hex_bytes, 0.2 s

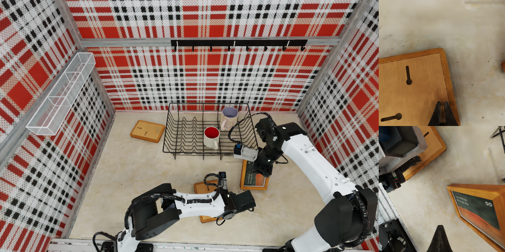R 233 703 349, -24 97 -4, 41 14 90, 0. L 113 845 309, 2 82 57, 100 -1 -2, 6. Camera 887, -2 77 64, 100 2 0

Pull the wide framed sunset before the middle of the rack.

800800800800800800FFF8028007FD800800800FFF
